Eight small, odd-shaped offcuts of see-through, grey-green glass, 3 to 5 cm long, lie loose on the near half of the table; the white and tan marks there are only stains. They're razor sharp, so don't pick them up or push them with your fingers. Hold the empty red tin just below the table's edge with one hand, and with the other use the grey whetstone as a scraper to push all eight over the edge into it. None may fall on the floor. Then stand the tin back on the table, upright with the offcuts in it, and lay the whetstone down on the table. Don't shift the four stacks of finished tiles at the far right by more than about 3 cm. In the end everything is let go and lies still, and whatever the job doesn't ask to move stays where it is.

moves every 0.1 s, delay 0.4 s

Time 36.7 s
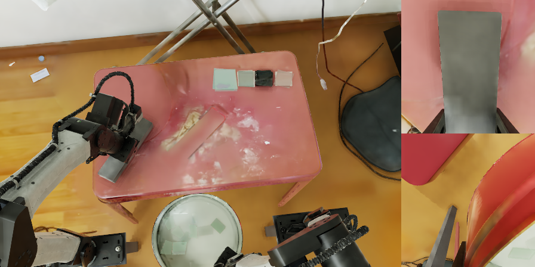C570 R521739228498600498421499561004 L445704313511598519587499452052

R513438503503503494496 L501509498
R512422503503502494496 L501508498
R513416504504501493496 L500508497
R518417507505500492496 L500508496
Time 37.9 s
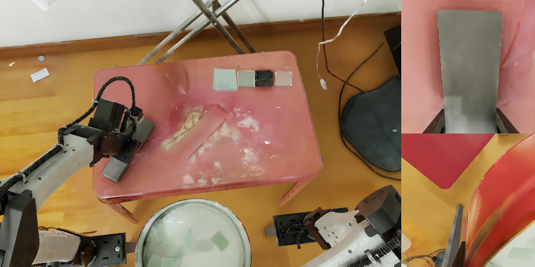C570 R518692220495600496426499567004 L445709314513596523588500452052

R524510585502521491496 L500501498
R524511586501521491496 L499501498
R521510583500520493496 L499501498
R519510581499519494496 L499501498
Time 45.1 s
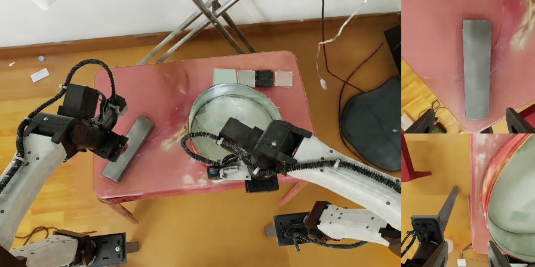C570 R531680285501600499491502600047 L439687312513596523587500451080

hold
hold
hold
hold
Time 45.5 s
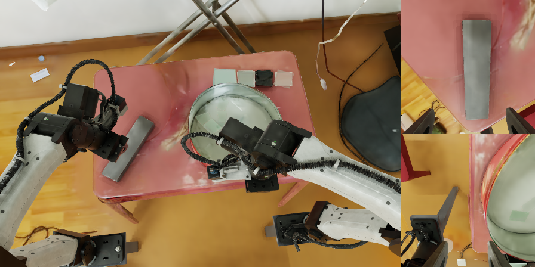C570 R531680286501600499491501600047 L439687312513596523587500451080

done
